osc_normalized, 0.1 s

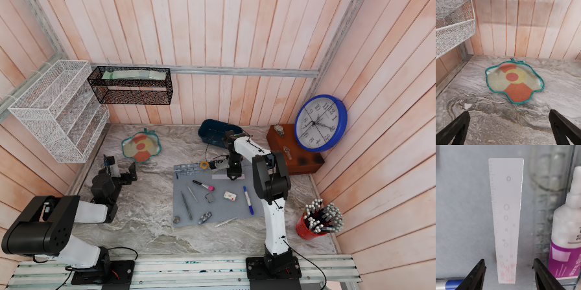R 400 -182 26, -1 -1 -100, 100 1 -1, 55. L 385 315 122, 98 6 -21, 7 -100 4, 91. Camera -105 -59 853, 64 -5 -77, -3 -100 4

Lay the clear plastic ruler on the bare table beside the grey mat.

[0.001, 0.000, -0.014, 0.000, 0.000, 0.000, -0.19, 0.000, 0.000, 0.000, 0.000, 0.000, 0.000, -1.00]
